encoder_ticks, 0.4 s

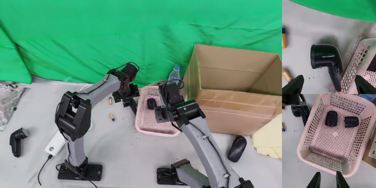R joints 23 62 67 -68 3 7, 227 -137 218, 43 13 -90, 27 -96 -1, 27. L joints -28 110 89 -55 0 -45, 375 36 102, 23 -10 -97, 27 -95 16, 86. Camera -109 -40 877, 55 0 -84, 4 -100 2
2310,2755,2810,1274,2088,2132,27,1726,3294,3063,1427,2043,1534,86

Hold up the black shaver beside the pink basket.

2311,2754,2806,1285,2102,2139,26,1725,3305,3064,1422,2046,1523,85
